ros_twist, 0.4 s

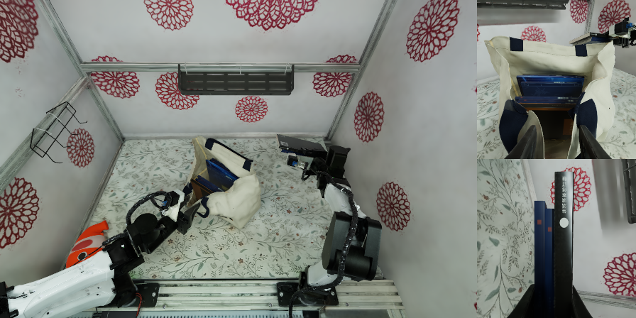R 457 -333 215, 89 31 -34, 42 -22 88, 29. L 235 85 219, 81 -57 -17, -58 -82 -1, 44. Camera -127 -68 881, 64 -1 -77, -1 -100 0

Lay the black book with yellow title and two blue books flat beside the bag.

right_twist: {linear: {x: 0.010, y: -0.023, z: -0.112}, angular: {x: -0.14, y: -0.11, z: 0.01}}
right_gripper: {position: 0.000}
left_twist: {linear: {x: 0.000, y: 0.000, z: 0.000}, angular: {x: 0.00, y: 0.00, z: 0.00}}
left_gripper: {position: 0.000}
